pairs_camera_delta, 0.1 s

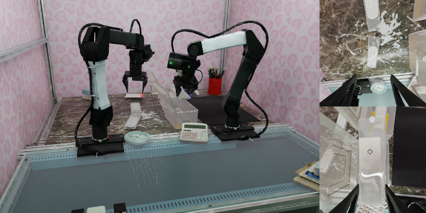R 112 -61 1290, -13 70 70, 95 -11 28, 54. L -120 -79 1307, -6 90 43, 100 6 2, 71. Camera 520, 0 -95 -32

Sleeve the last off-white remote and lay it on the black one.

R: position x=+4 y=+11 z=-14 rotation rx=-7.3 ry=+1.6 rz=-1.6 grip=-41 | L: position x=-8 y=+58 z=+12 rotation rx=-3.8 ry=+6.9 rz=-1.9 grip=+1
